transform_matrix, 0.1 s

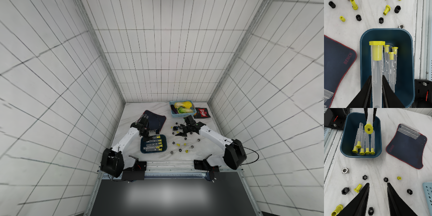R 237 -57 140, 8 68 -73, 99 5 15, 38. L 199 158 124, 2 -46 -89, -100 -6 1, 18. Camera -126 69 923, 64 0 -76, -1 -100 0
right matrix: -0.137 0.987 0.079 0.237 0.734 0.048 0.677 -0.057 0.665 0.151 -0.732 0.140; gripper: 0.038
left matrix: 0.064 -0.998 0.017 0.199 -0.887 -0.064 -0.458 0.158 0.458 0.015 -0.889 0.124; gripper: 0.018

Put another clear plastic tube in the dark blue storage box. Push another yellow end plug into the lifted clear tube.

right matrix: 0.069 0.985 0.156 0.214 0.812 -0.146 0.565 -0.085 0.579 0.088 -0.810 0.129; gripper: 0.037
left matrix: 0.095 -0.994 0.051 0.196 -0.942 -0.107 -0.319 0.166 0.322 -0.017 -0.946 0.082; gripper: 0.004
